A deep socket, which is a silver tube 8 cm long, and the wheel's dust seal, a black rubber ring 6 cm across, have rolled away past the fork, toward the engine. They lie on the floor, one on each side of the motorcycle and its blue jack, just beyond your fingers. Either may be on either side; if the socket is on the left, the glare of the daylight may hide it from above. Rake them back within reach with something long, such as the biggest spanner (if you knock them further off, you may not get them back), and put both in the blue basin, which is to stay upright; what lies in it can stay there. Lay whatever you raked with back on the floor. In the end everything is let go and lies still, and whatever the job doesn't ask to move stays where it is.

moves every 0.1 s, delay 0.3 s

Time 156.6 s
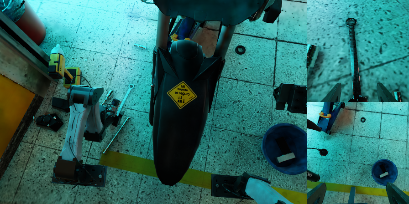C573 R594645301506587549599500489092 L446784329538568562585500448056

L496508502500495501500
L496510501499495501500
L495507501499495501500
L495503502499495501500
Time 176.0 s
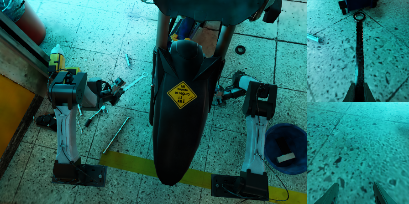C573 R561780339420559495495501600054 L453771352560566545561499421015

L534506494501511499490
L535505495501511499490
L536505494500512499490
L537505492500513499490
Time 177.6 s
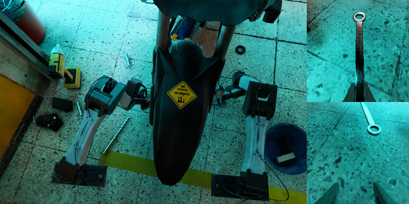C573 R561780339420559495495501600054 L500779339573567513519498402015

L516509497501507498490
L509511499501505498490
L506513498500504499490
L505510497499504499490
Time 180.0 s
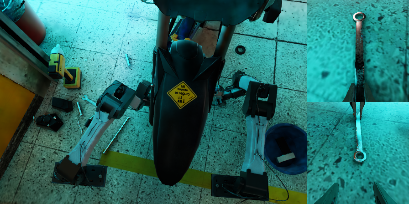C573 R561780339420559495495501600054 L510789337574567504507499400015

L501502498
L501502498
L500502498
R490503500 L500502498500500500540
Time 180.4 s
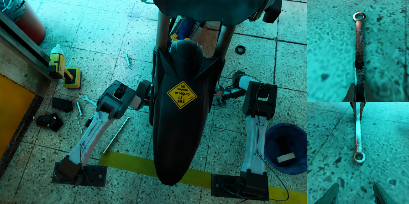C573 R561780339420559495495501600054 L510789337575566503505499400015

R481506500 L500501498500500500540
R471510498 L500502498500500500533
R463511494496499501500 L499502499500499500508
R462511494495500501500 L502494504501499500500
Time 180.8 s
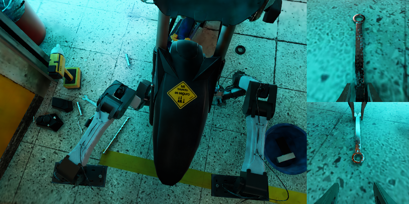C573 R561780340420560496495499600054 L511789337575566503505499400040

R464512494495501501500 L504486509503499499500
R469513491494502501500 L503475510
R472514489493502501500 L501464510
R477512489493502501500 L498454511501499500500
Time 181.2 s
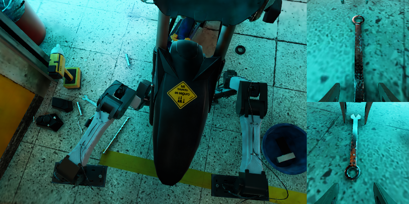C573 R551783342420560496492496600054 L511789336576565502504499400060

R480511490494502501500 L496447514501498500500
R481510491495502500500 L490455521502492499500
R482510491495501500500 L482468524502486499500
R487508490495501500500 L473484529501478500500
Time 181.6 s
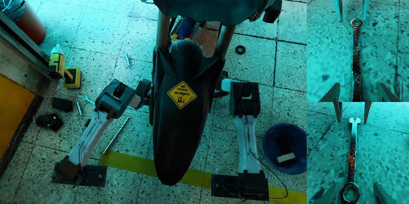C573 R542786342420560495492498600054 L511783336575566501504497400060

R492507491496501500500 L468493532499473501500
R496505493497501501500 L467494536499470502500
R497505493497501501500 L467495537499469502500
R497504493497501500500 L465495538499469502500
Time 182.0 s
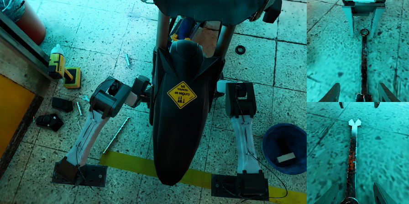C573 R538787341420560495492499600054 L508776340577563510513499401060

R498504493 L464494538499468502500
R498504493 L463494537499468502500
R498504494 L462493536499468501500
R498504494 L462492537499468501500
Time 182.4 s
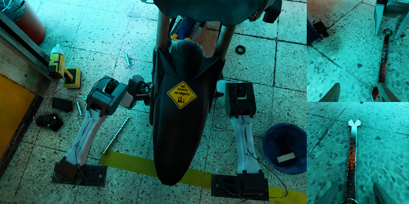C573 R538787341420560495493500600054 L501776349573563528537500407060

R498504494 L461491537499468501500
R498503494 L461490538500467501500
R498504494 L461488539501467501500
R498504494 L461486540502467501500
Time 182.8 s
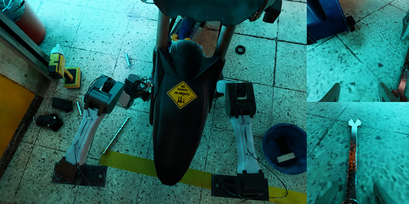C573 R538788341420560494493500600054 L493775358563563545559499419060

R498503495 L460484543503467501500
R498503495 L460482545504466500500
R498503495 L459483545504466500500
R498503495 L458487541503466501500
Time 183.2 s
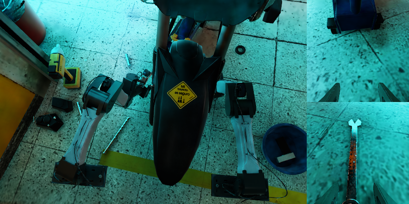C573 R538788341420560494493500600054 L487776364552565556575498434060

R498503495 L457489539503466501500
R498503495 L456491537503466501500
R498502496 L454494534503466502500
R498501498 L452498531502465502500
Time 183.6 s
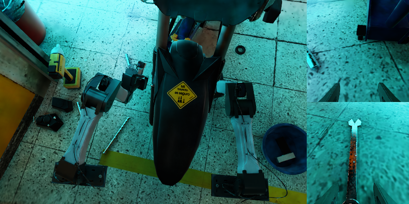C573 R538788341420560494494501600054 L479772376534563570590498457060

R499501499 L451500529502465502500
R499501499 L451499529502465502500
L452496528503466502500
R499501498 L459495520504473502500
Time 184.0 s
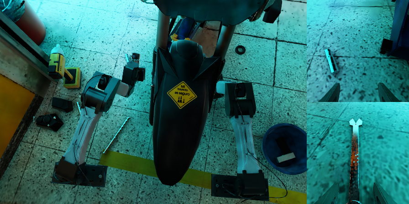C573 R537788340420560494494502600054 L473770386517562576598499479060

L464501516504478502500
R499501499 L468510512502482503500
L470515511501485503500
L472512507501487503500
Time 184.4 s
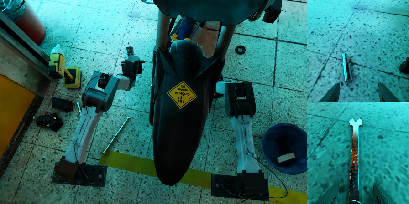C573 R537788340420560494494502600054 L465769395497561579600499505060

L475509506501489503500
L478506506502490503500
L480506505502491502500
L479508504501491503500
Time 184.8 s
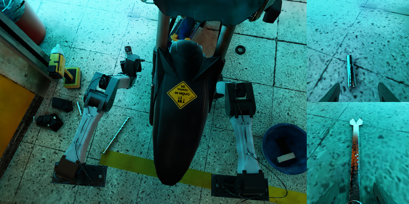C573 R537788340420560494494502600054 L462774398491562578599499512060

L479510503501492503500
L478510504501492503500
L479507503501492503500
L479503502501492503500
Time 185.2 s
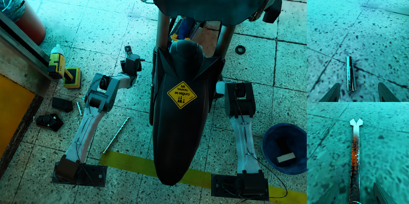C573 R537788339420560494494502600054 L462776400490561579599499513060

L481500502501492503500
L481500501501492503500
L481500501501492503500
L481501500501492503500
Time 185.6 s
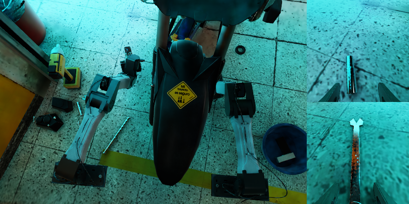C573 R537788339420560494494502600054 L461778400490561579599499514060

L481501501501492503500
L481501500501492503500
L481501500501492503500
L480501500501492503500
L481501500500492503500
L481501500500492503500
L481500500501492503500
L481499501502492503500
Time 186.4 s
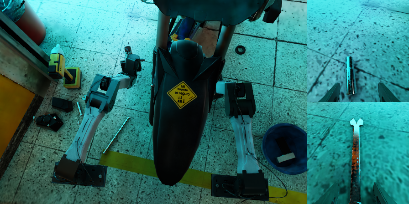C573 R537789339420560494494502600054 L461778401490561579599499514060

L481499501502492503500
R500503500 L479508504501493503500
R500506500 L478516506501493503500
R500506499500500500460 L476523506501493503500
R500505498500500500460 L475528504500493503500
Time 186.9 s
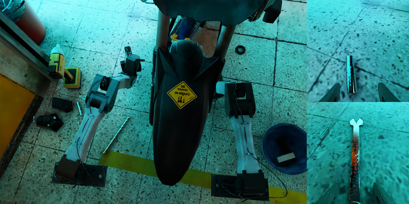C573 R537788340420560494494502600054 L461778401490561578599499514060

R501505497499500500467 L477524504500493503500
R502507496499500498484 L479518504500494503500
R502507496499500498486 L482508504501494503500
R503507495499500498486 L483501504501495503500
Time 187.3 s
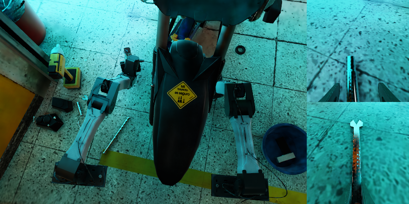C573 R536788341419558495494501600015 L459785403489561579599499515060

R503508495499499498486 L484499503501495503500
R502508495 L484499502500495503500
R502500503501500498490 L484500501500495503500
R502491509503500498490 L483501501500495503500
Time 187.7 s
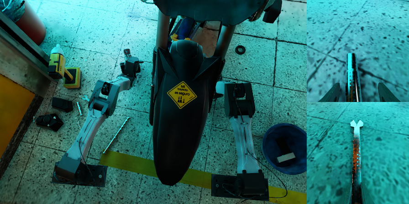C573 R536788341419558495494501600015 L459788403488561579599499516060

R502480509502500501490 L483500501501495503500
R502468509500500504490 L484500501501495503500
R505457511499502505490 L484501500500495502500
R508447516499504506490 L484500501500494502500
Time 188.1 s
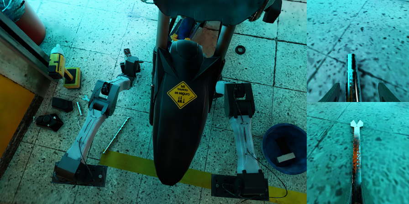C573 R536788341419558495494501600015 L459788404488561578599499516060

R515444523498510504490 L484500501501494502500
R524446526496516501490 L484500501501495502500
R530454525492521498490 L484500501501495503500
R532460522488522496490 L484500501501495503500
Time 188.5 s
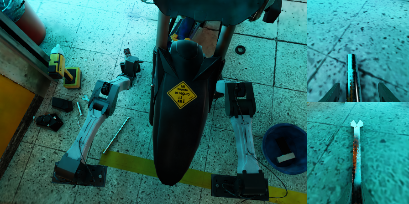C573 R537784338418557491495508600015 L459788403488561578599499516060

R532464519486523496490 L484500501501494502500
R531465519486523496490 L484500501501494502500
R531465520487524497490 L484500501501495502500
R531464521487524497490 L484500501501495502500
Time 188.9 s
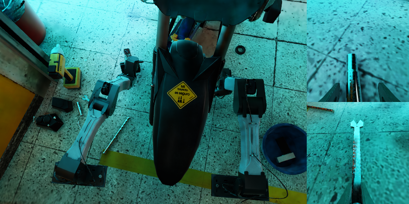C573 R544776342420559500513518598015 L459788403488561578599499516060

R531464521487524498490 L484500501501495502500
R531464521487524499490 L484500501501495502500
R530465521487524500490 L484500501501494502500
R530466521487524500490 L484500501501494502500
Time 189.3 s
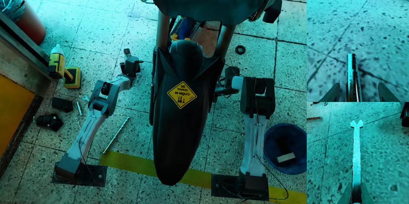C573 R553772345424564507535532588015 L458788403488561578599499516060

R529466521488524501490 L484500501501495502500
R528465521488524502490 L484500501501495502500
R527465521488524503490 L484500501501495503500
R527465522489525504490 L484500501501495502500
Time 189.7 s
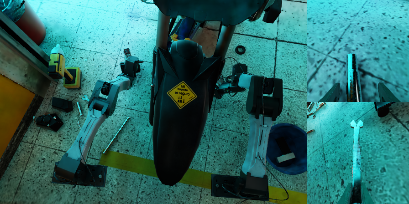C573 R560768348427567513555545571015 L458788403488561578599499516060

R527465524489525504490 L484500501501495502500
R527463525490525505490 L484500501501495502500
R527463527491525505490 L484500501501495502500
R527461530492525505490 L484500501501495502500
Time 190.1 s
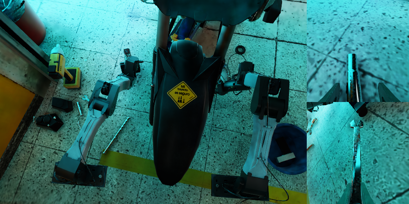C573 R567766351430569519568556548015 L458788403488561578599499516060

R527460533494525506490 L486500500501495502500
R527459534495525506490 L490500500501496502500
R527458534495525506490 L494501498500497502500
R527458534495525507490 L496501498500498502500
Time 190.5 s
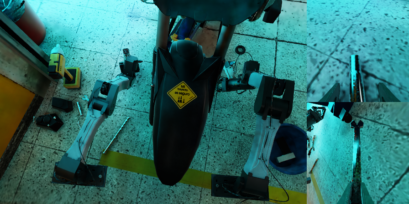C573 R571765353432570523573564524015 L457788404487561578599499517060

R527458535496526507490 L496501498
R527458535496526508490 L497502498
R527458533496526508490 L497501498
R526458532496526509490 L497501498
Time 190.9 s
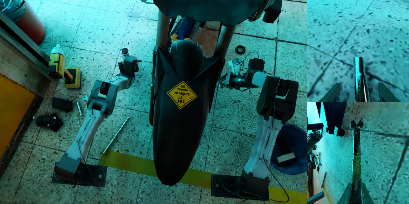C573 R577762359435569532571570495015 L455788404485561578598500518060

R527457532497526509490 L497501498
R527457531496526509490 L497501498
R527458529497526509490 L497501498
R527459528497527509490 L497502498
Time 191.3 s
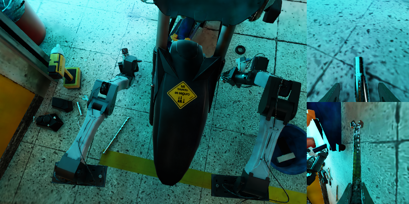C573 R581760365438567541561574472015 L455788404485561578598500518060

R527460526497527510490 L498502498
R527462523496527511490 L499502498
R528465521497527511490 L500502498
R528465521497528510490 L500502498
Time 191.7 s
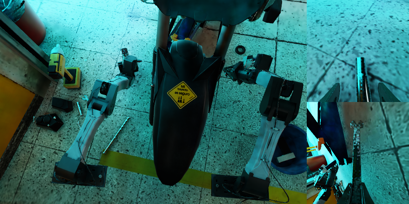C573 R585757371443565551548576456015 L455788404484560578598501520060

R528464521497528510490 L500502498
R529462521498528510490 L500502498
R529461522500528510490 L500502498
R530461522500528510490 L500502498
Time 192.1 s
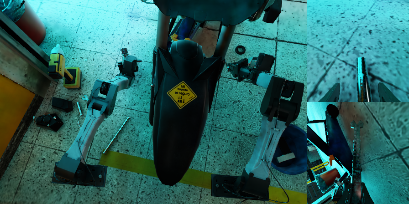C573 R589755376451562561523577441015 L454788404483560578598501520060

R530461521500528510490 L500502498
R530461521501528509490 L500502498
R529460521502529509490 L500503498
R529460521503529509490 L500502498
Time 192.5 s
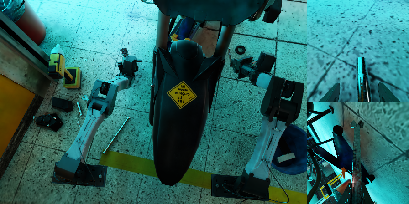C573 R594753381461560570498575434015 L454788404483560578598501520060

R527468522503524506490 L500502498
R524474522504519504490 L500502499
R520478523505514501490
R516479521506510499490
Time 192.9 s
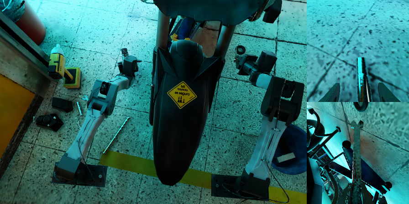C573 R600751385474559577473572436015 L454788404483560578598501520060

R512489516504506498490
R508498511502504498490
R507501510502503498490
R506500510502502497490
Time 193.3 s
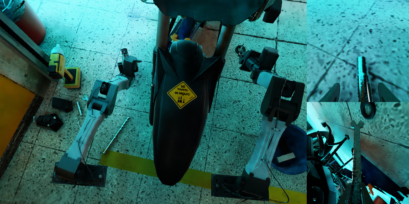C573 R604747390482556581463572442015 L454788404483560578598501520060

R507497511502502497490
R507495512503502497490
R507493510503502497490 L501499501
R506492508502502497490 L501498501
